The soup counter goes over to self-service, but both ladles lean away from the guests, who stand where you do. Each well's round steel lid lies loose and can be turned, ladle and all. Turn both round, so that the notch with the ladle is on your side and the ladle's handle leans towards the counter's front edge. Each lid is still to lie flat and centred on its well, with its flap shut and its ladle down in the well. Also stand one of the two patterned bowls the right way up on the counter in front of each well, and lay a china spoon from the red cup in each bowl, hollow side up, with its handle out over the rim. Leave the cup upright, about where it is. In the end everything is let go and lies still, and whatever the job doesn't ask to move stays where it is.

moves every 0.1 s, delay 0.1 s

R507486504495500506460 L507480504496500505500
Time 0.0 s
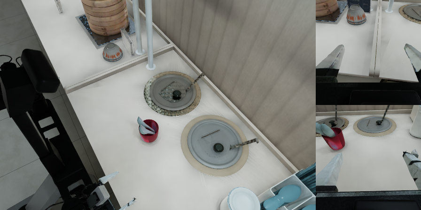C555 R471691304580518557557507418101 L374692439578522559561499421101

R513472509491500513460 L514461508492500511500
R522467517488499517460 L523450515490500513500
R528474521486499519472 L528454520490500513500
R524486525486495517485 L529467520491500511500
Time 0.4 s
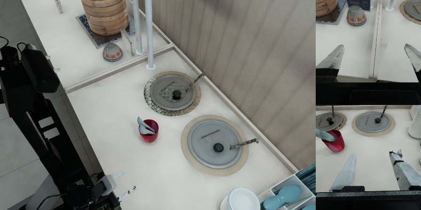C555 R477681306577534554555506417050 L379679443573537557561499421101

R520493526488492513495 L529475519493500509500
R519498521489494510500 L527481518493500509500
R519498516491497507500 L530485518493501508500
R511499521492490505500 L529489522494499508500
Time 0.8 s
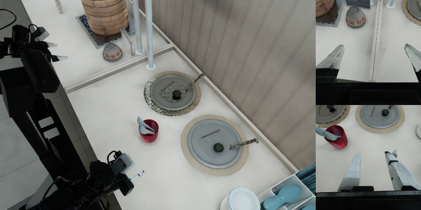C555 R483676315566551554562503422040 L390669450568552552561500421101

R507500522493488505500 L529492522493499508500
R506500519494490504500 L529495524493499507500
R505500519495489503500 L530498526493498507500
R503500518496489503500 L528501527494497507500
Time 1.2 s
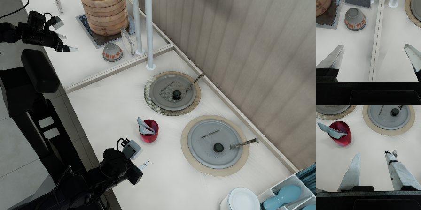C555 R486676323556559559573499432040 L401665459561563549562500422101

R503501517496490503500 L527505527494497507500
R502501517496489502500 L526508528493496507500
R502501517496489502500 L525510529493495506500
R502500517497489502500 L523513530493495506500
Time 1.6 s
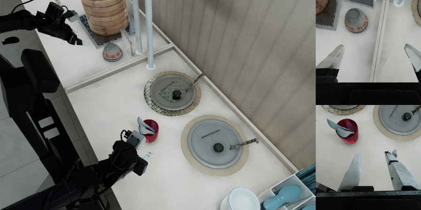C555 R487676329545563563582497444040 L411667469553572545565500424101

R501501518498489502500 L521515530493495506500
R502501517497489502500 L520517529493495506500
R501502517497489502500 L518520529494495505500
R501501517498489502500 L516522529494495505500
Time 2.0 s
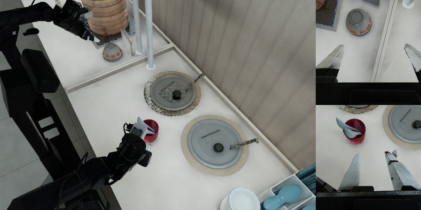C555 R487676335534566567590496457040 L419672480544579542570500428101

R500502517499488502500 L515523528494494505500
R501502517499489501500 L514525528494494505500
R502503516498489501500 L512528527493495505500
R500502517499489502500 L510529527493495505500
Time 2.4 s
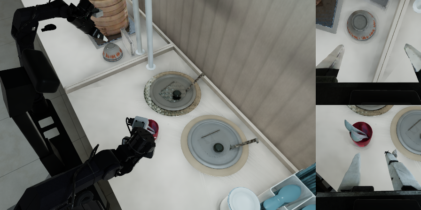C555 R487676341523567571596496472040 L424680490535585539574500433101

R501503517499489502500 L508530526494495505500
R501503517499489502500 L508531524494495504500
R502504516500490502500 L506530522494495504500
R501503512500493502500 L504521515496497503500
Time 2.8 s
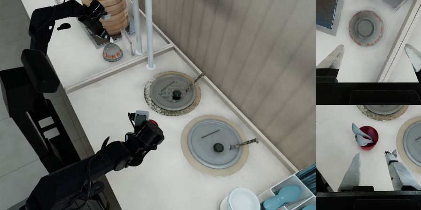C555 R487676347511567573599497487040 L427691499527590534578500438101

R501503510499495502500 L503517511497497502500
R501502510500494501500 L502516509497497501500
R500502509500494501500 L501516510497497501500
R500502507500496501500 L500516508497498502500
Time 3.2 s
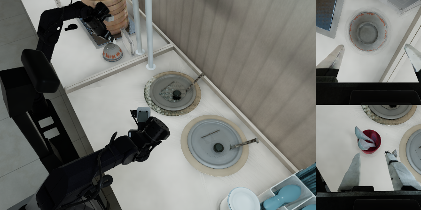C555 R488677351504567574600499496040 L429697503523592532580500440101

R500501506500497501500 L501514506497498502500
R500500505500497500500 L501510505
R500500505500497500500 L500509506
R500500505501497501500 L500509505498498500500
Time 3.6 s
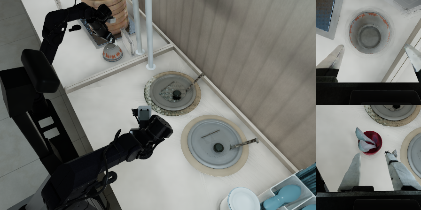C555 R488678353501568574600499499040 L429701505521593530581501442101

R500500505501497501500 L500510505
R500500504 L501510504498499501500
R500499502 L500507503
R500498501 L500504502
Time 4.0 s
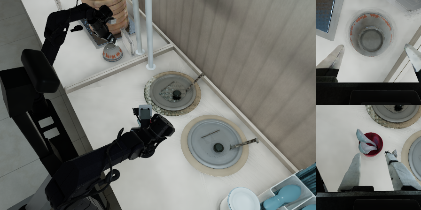C555 R488679354498567574600500502040 L429704507520594529582501442101

R500498501 L500503501
L500503501
L499503501
L500503501
L500502501
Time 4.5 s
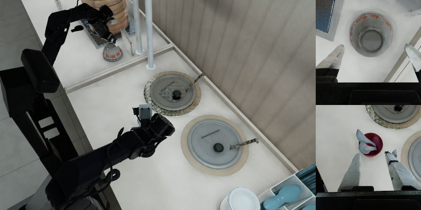C555 R488678355498567574600500502040 L429704507519594529582501443101

hold
hold
hold
L499510502502499498500
L499520503505500496500
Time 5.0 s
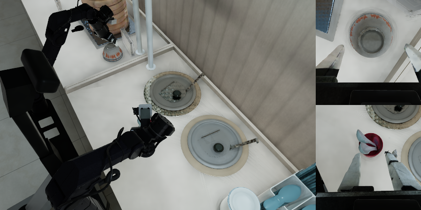C555 R488678355498567574600500503040 L430705508520593530582500443101

L496518499
L496516497501500500500
L499513501503500499500
L499514500
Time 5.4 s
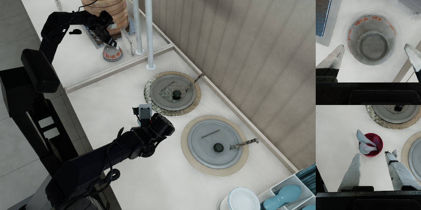C555 R488678355498567574600500503040 L429712509523591533582500443101

L498511499
L499508499
L500508500501500500500
L499508499
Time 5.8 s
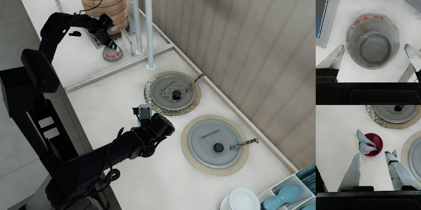C555 R488678355498567574600500503040 L429715509524591534582500443101

L499508499
L499509499
L500508499
L499505499500500501484
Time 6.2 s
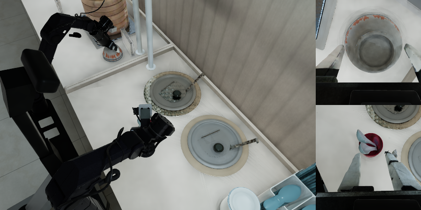C555 R488678355498567574600500503040 L429718509525590535582500443101

L499505498500500501484
L499505498500500501485
L498505499
L498504499
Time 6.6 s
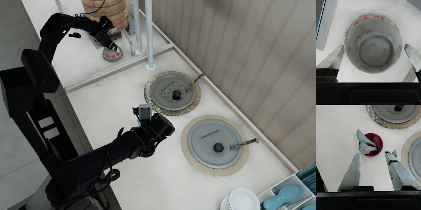C555 R488678355498567574600500503040 L429718509525590536582499443101

L499505498
L499504499
L498504499
L498504500
L498504500
L499504499
L499504499
L498504499
L499503500
L499503499
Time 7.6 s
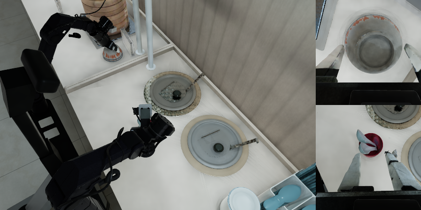C555 R488678355498567574600500503040 L429718509525590536582500443101

L499503500
L499503500
L499503499
L499503499
R492500513505495502500 L499496500
R483500526510491505500 L499489500
R487502521507493504500 L500489499
R484506521507493504500 L500481499
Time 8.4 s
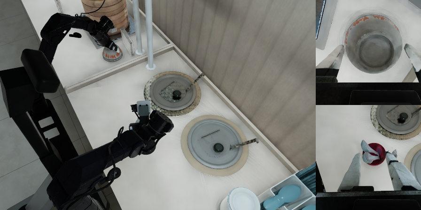C555 R485676360491560580600502509040 L429718509523591535582501443101

R482503528511491505500 L502473500
R484505520507493504500 L503474501502501497490
R484507521506493504500 L505463503503501496490
R481504528510491505500 L504452502503501495490
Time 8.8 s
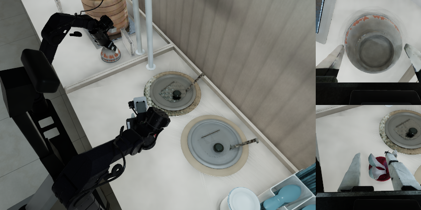C555 R480676369481549585598505519040 L427716507519593531583502444101

R485505521507492504500 L505456504505501494490
R486508518505493504500 L503454499505500494490
R485505521507493504500 L500451492503501494490
R484506522507493504500 L500447492503501493490
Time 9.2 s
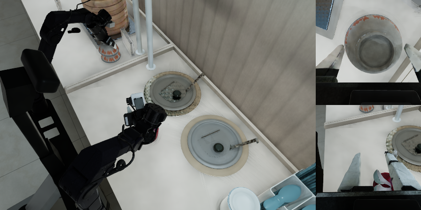C555 R474675378471536588595507529040 L426707506519593531583502444101

R487508516505494504500 L508452484501501487490
R490507512503495503500 L513461474498500484490
R495506507501498502500 L510471478499500487490
R495505507501498501500 L513475476498501486490
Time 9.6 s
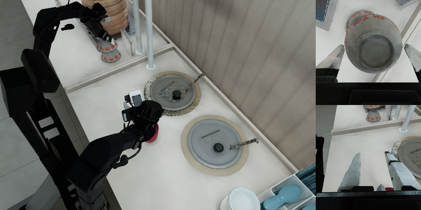C555 R470676384463528589593508536040 L427697499528592527583491445101

R494504507502497501500 L516477470495501483490
R494504506502498502500 L514476473497502486490
R495504507502498502500 L514475473497501485490
R494504508502497502500 L517475469495500482490
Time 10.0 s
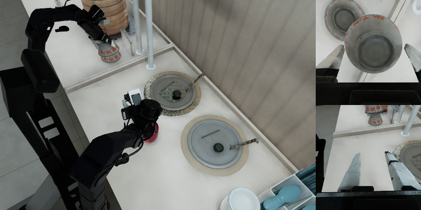C555 R469676386460524589592508539040 L431695489540590519581474448101

R495504507502498502500 L513476473497502485490
R495504507502498501500 L513477472497502485490
R494504507502497501500 L516475469495501482490
R495504506501498502500 L514476472497502485490
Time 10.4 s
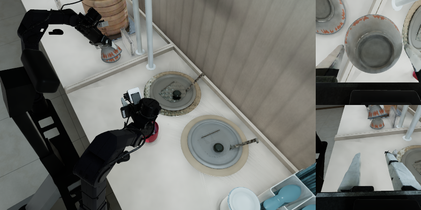C555 R467676389457520588590507542040 L435693478554583510576456453101

R495504507502498502500 L513476472497501485490
R494503508503497502500 L516475468495501482490
R495505506501497501500 L513475471496503484490
R495506506501498501500 L513476471496502484490
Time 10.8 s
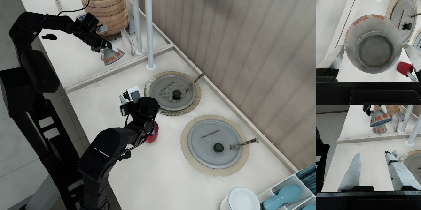C555 R465676391454516587589508545040 L440690467566575503569441458101

R495503508503498502500 L515474468495501482490
R495503507502498501500 L513475470497503484490
R494506507501498501500 L512475471496502484490
R494504508502497502500 L514474467494501481490
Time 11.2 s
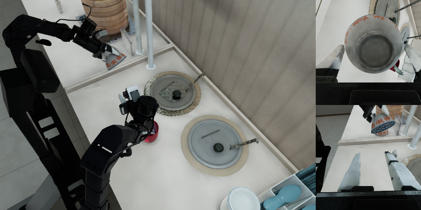C555 R464676394452512587588507548040 L444688456576564497560428465101

R495503506502497502500 L512475470496503484490
R495504507502498502500 L511475469496503484490
R495503508503498501500 L514472467494501481490
R495504507502498501500 L511474470496503483490
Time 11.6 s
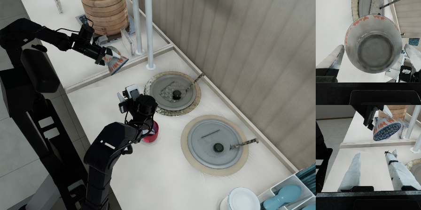C555 R462676396449508586586507551040 L449686446586551493548416475101

R495505507501498502500 L509475471497503484490
R495503507502498501500 L510474472495501483490
R495503507502498501500 L510474471496502484490
R497502505 L506478482498502489490
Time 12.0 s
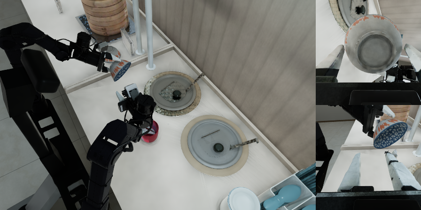C555 R460677399447505584585507553040 L453683435593536489534408482101

R498502504501498501500 L505479486498502489490
R498501504 L506477486498501488490
R498502504502499500500 L505478484498502489490
R498501503 L504478487499502490490
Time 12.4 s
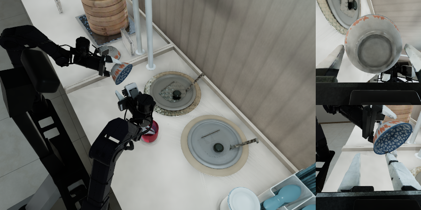C555 R459677400445503583583507555040 L455682429595529487527405486101

R498502503 L503477490499501490490
R498502502 L503477491499501490490
R499501502501499501500 L503478490499501491490
R499500502 L503478491499501491490
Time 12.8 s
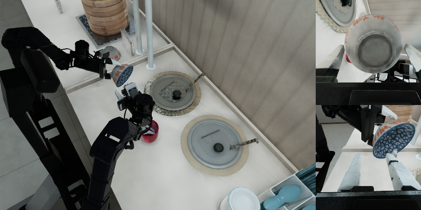C555 R458677401444502583583507556040 L456682426596524487523403489101

R500502503 L502478491499502491490
R500501502 L501478495500501492490
L501479497501501493490
L500479498501501493490
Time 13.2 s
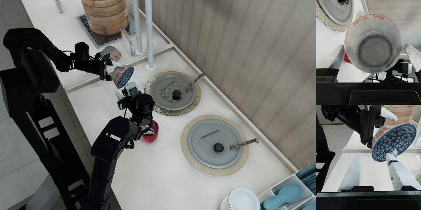C555 R458677401444501583582507556040 L457681424597522486521403491101

L500478498501501493490
L500478498501501493490
L500478498500501493490
L500481499500501494490
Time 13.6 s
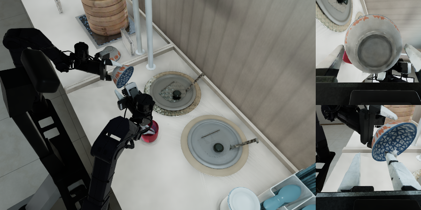C555 R458677401444501583582507556040 L457680424597520486519402490101

L501488499500501496490
L501494499
L500497500
hold
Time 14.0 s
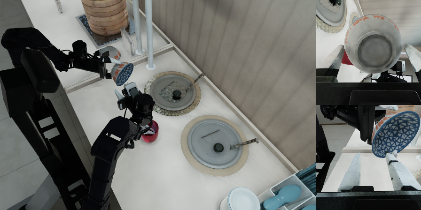C555 R458677402444501583582507556040 L457677424598516486515402490101

hold
hold
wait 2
R494500508
R489500515
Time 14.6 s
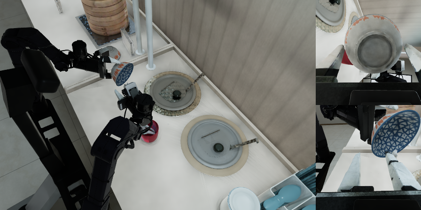C555 R458677402444501583583507556040 L457676424598516485515402490101

R486501516
R488502512500500501500
R491502510
R492502508
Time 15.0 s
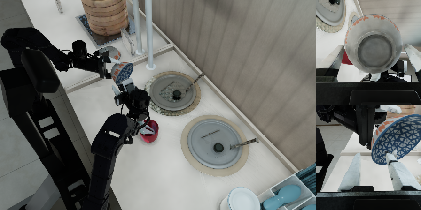C555 R455676407444500583583506556040 L457676424598516485514402490101

R493502508
R494502507
R495502507
R495502507
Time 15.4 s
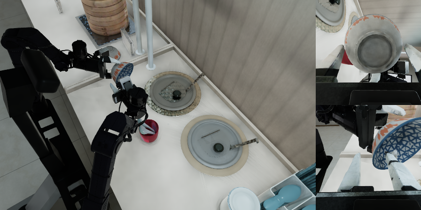C555 R452676410444500583583506556040 L457676424598516485514402490101

R495502506
R497502503499500500460
R499502501499500500460
R500501501499500500475
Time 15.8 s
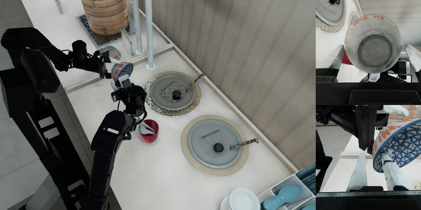C555 R451676412444500583583506556015 L457676424598516485514402490101

R500501500499500500495
hold
hold
hold
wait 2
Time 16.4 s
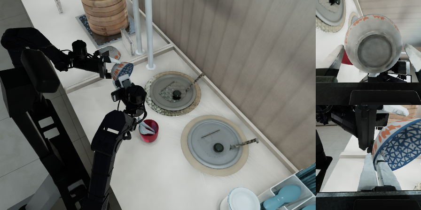C555 R451676412444500583583506556004 L457676424598516485514402490101

hold
L500500500500500500514
hold
hold
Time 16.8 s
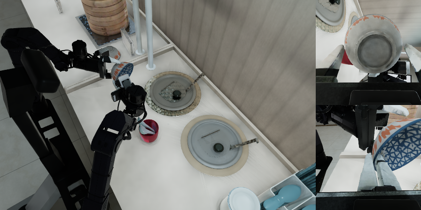C555 R451676412444500583583506556004 L457676424598516485515402491101

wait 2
L486498503501500501500
L471496506
L472497506
R506498487500500498496 L474505511502499505500
